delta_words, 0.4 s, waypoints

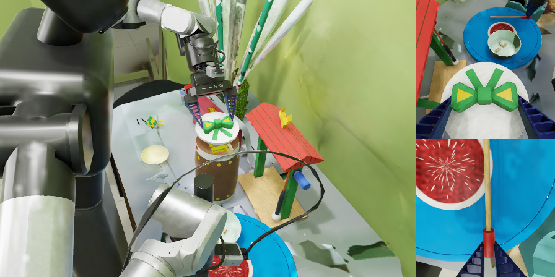R -34 742 320, 5 100 1, 24 0 -97, 14. L 24 576 714, 23 66 -71, -95 0 -31, 84. Camera 851, 0 67 75, 100 0 0

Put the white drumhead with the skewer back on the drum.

R right 0 close 14 L right 2 down 9 near 9 tipaway 0 close 13
